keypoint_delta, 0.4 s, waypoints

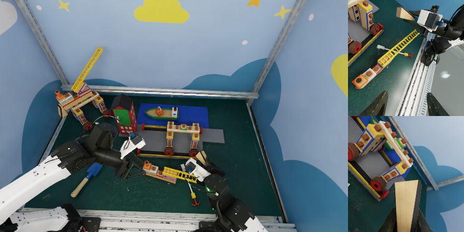R 157 722 341, -7 29 95, 56 -78 28, 23. L -98 651 279, 80 59 -2, 32 -46 -83, 54. Camera 901, 3 78 62, 100 -3 0

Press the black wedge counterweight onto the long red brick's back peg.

R484466491438478486403511478 L501499497499498497500502484
